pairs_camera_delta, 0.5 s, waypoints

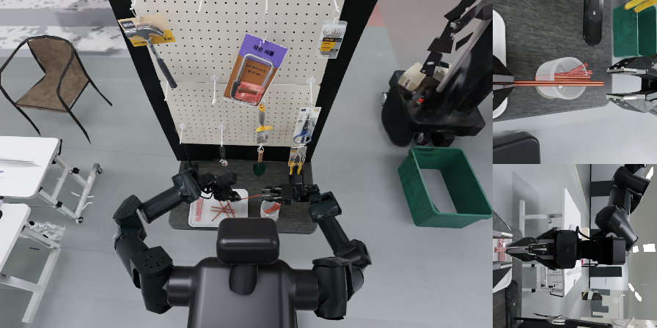R 82 135 1300, -99 1 12, 6 -83 55, 24. L -43 161 1352, 67 44 59, -5 83 -56, 3. Camera 1394, -2 -56 -83

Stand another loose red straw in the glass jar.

R: position x=-21 y=+6 z=+11 rotation rx=-0.5 ry=-0.3 rz=-0.3 grip=-24 | L: position x=+0 y=+0 z=+0 rotation rx=+0.1 ry=+0.1 rz=+0.0 grip=-3
